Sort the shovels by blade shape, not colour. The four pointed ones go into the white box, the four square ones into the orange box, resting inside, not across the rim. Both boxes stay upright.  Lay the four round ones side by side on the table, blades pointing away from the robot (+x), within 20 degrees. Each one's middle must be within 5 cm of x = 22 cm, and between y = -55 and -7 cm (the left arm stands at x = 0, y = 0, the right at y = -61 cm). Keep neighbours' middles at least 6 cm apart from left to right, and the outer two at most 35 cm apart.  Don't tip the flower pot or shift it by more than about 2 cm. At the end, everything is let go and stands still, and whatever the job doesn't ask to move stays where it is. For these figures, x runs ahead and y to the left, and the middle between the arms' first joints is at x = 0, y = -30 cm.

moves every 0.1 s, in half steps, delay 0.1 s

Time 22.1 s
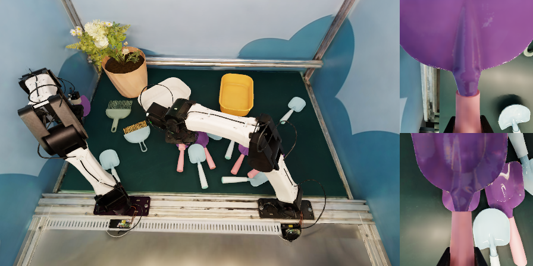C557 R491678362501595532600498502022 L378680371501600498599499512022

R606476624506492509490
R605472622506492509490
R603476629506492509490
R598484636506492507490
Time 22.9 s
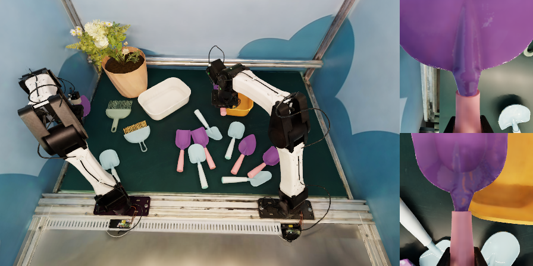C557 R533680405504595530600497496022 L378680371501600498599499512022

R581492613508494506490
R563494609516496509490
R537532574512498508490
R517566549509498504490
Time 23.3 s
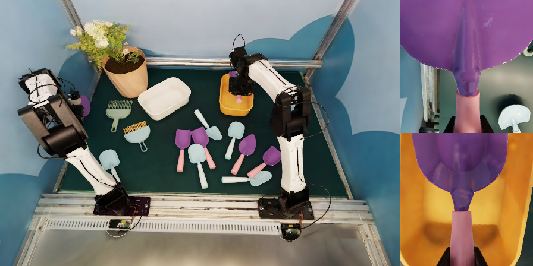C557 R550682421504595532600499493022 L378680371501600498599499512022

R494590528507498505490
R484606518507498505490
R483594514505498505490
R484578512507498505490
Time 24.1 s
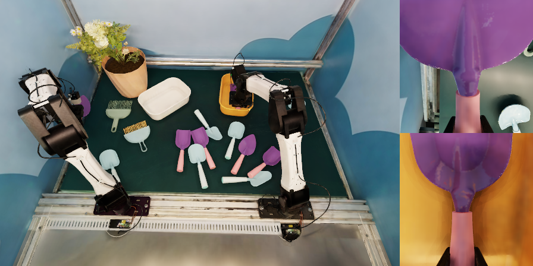C557 R551704420505595529600497493024 L378680371501600498599499512022

R486490509505498505511
R479486507506498507500
R480442502506498509500
R481400496506496509500
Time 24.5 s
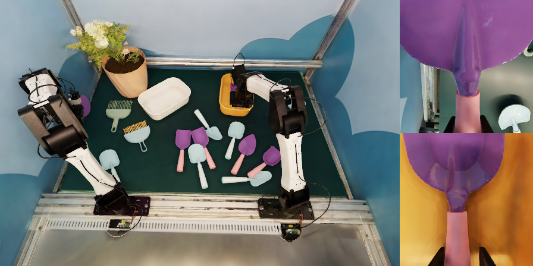C557 R552704420507595529600496492034 L378680371501600498599499512022

R475358487506496507500
R472320484508494506500
R463334463508494508500
R459370437506494507500
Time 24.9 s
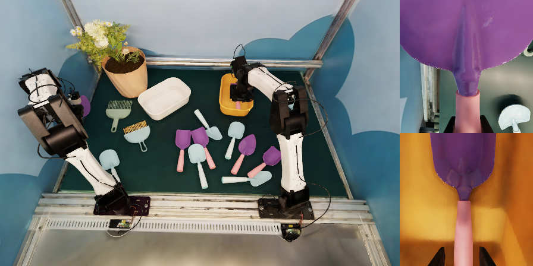C557 R549686420504595531600498495034 L378680371501600498599499512022

R447424391499490506500
R433460365497488507500
R424480335493486504505
R417478330495484505505
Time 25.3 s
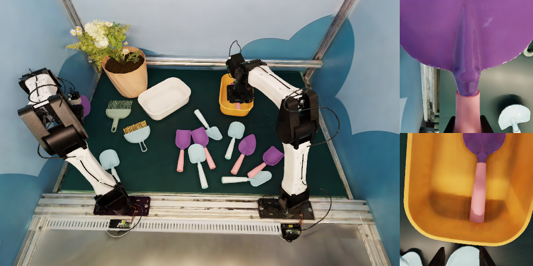C557 R541681399503597526600496503036 L378680371501600498599499512022

R420476325495486507500
R427478320493488506500
R420484327494488510500
R414492335494488512500
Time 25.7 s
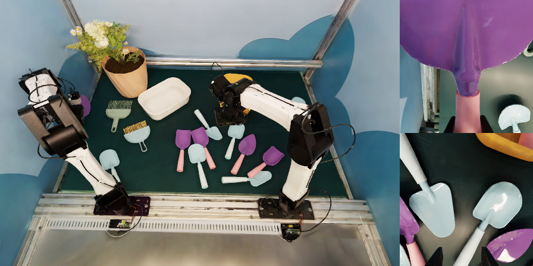C557 R527680369500598520599497517038 L378680371501600498599499512022

R417522349497488513505
R422548362497490513505
R451558400495492507500
R471552437497494503500
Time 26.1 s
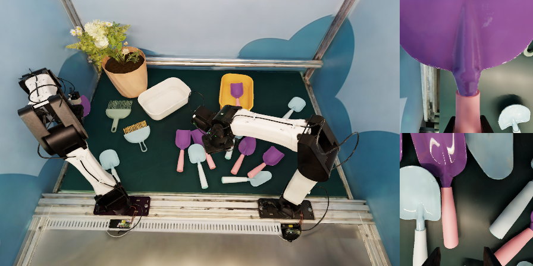C557 R516688343499599516595497530043 L378680371501600498599499512022

R483524477
R490510494499504506500
R492502500501504506500
R493500497
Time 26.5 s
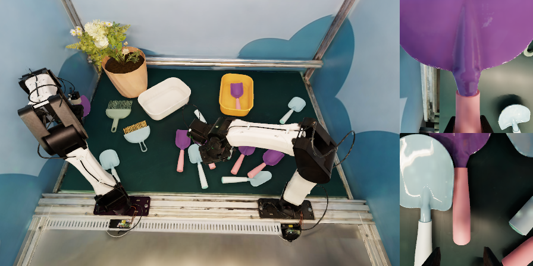C557 R515691341498599516595498530043 L378680371501600498599499512022

R495500497
R495498497
R497498497
R497498497
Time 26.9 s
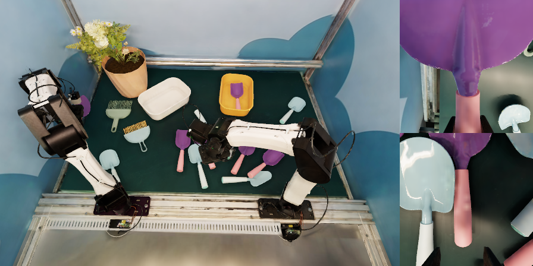C557 R515691341497599516596498529043 L378680371501600498599499512022

R497498497
R497496497
R498496498
R500496500
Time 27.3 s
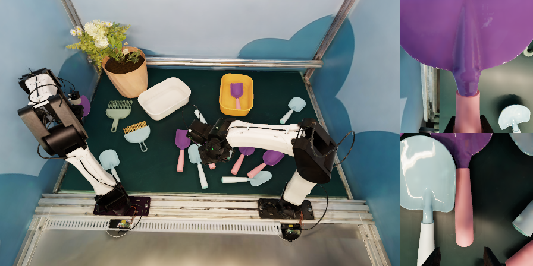C557 R514691341497599516596499529043 L378680371501600498599499512022

hold
hold
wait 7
R496528509500496500500
R494556518500494502500
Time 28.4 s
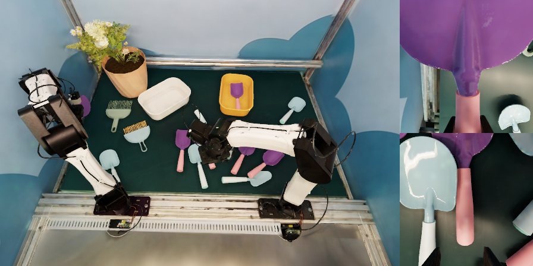C557 R514691341496599516596499529043 L378680371501600498599499512022

R494570518500494500500
R494574518
R491562514
R492550510500498500500
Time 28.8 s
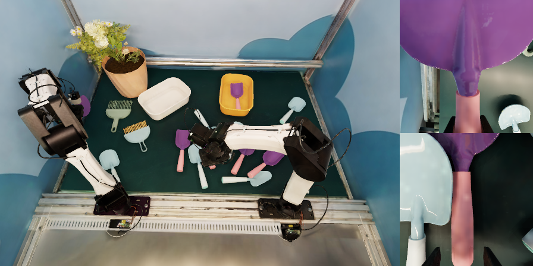C557 R515701342496599515595499531043 L378680371501600498599499512022

R494542510
R495540507
R499536504
R498530502
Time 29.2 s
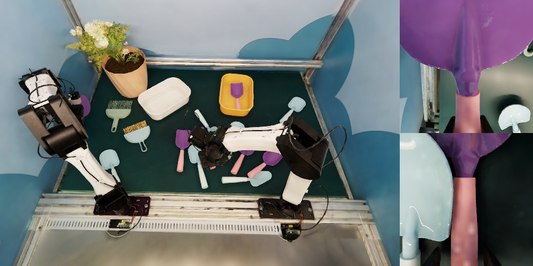C557 R514705343495599516595500531043 L378680371501600498599499512022

R498522502497500497466
R497516505497500497466
R497514505497500497482
R498512502497500497487
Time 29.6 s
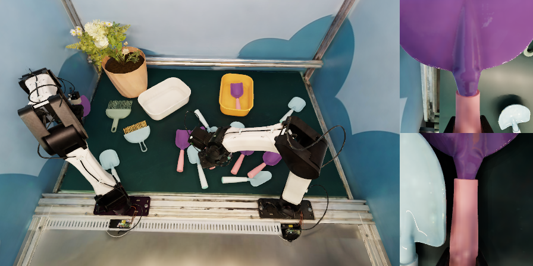C557 R514705343494599516595500531023 L378680371501600498599499512022

R498510502497500497487
R500510502497500497487
R502484502
R502460502
R509420496496500493490
R515386493496500493490
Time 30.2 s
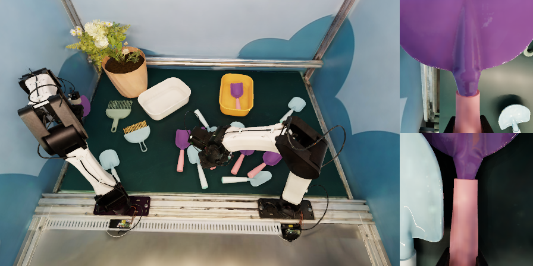C557 R515702342497599514595499531023 L378680371501600498599499512022

R513372495497500495490
R513380495496500493490
R508420498497500495490
R500454502499500496490
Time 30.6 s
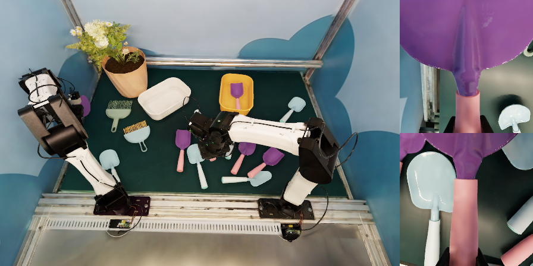C557 R513682343494598516595501531023 L378680371501600498599499512022

R502482502
R500488502
R497490505
R495490505
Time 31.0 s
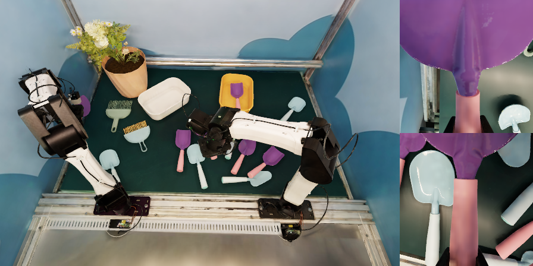C557 R514681343496599515595499531023 L378680371501600498599499512022

R494490508
R494490508
R493492506
R497498505
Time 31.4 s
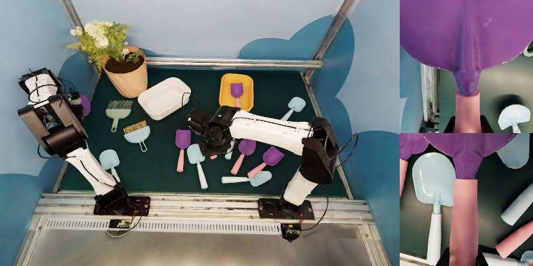C557 R513679343495599516595500531023 L378680371501600498599499512022

hold
R502506502
R502506502
R502506502
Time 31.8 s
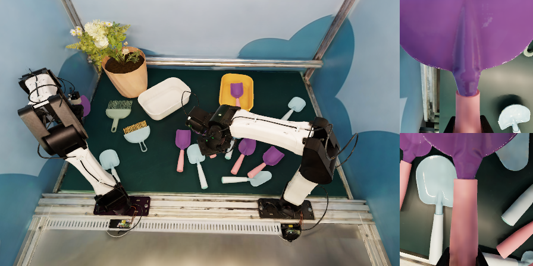C557 R513679343495599516595500531023 L378680371501600498599499512022

R502504502
hold
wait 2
R510492518498498498490
R518482535497496497490
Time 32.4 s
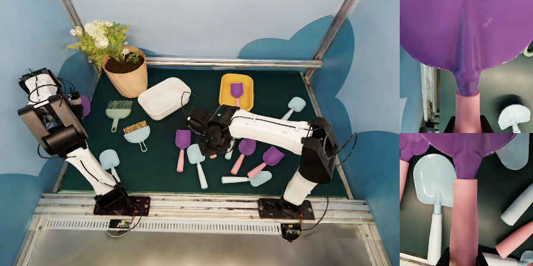C557 R514680344496599515595499532023 L378680371501600498599499512022

R539482581
R556486610496498501490
R577498632494502501490
R585504639494504501490
